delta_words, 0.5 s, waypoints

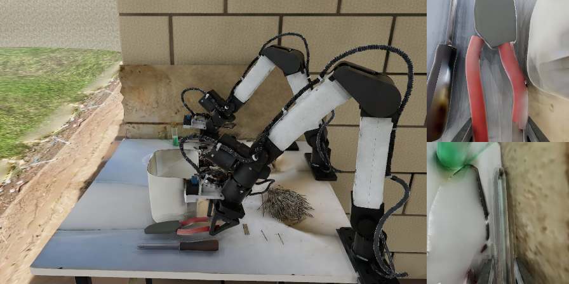R -48 527 1324, -47 71 53, 8 -56 82, 20. L -4 520 725, -50 87 1, -12 -8 99, 49. Camera 546, 0 38 92, 100 0 0

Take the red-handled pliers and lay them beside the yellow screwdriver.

R tipnear 1 close 1 L right 11 down 12 near 4 tipright 2 close 43
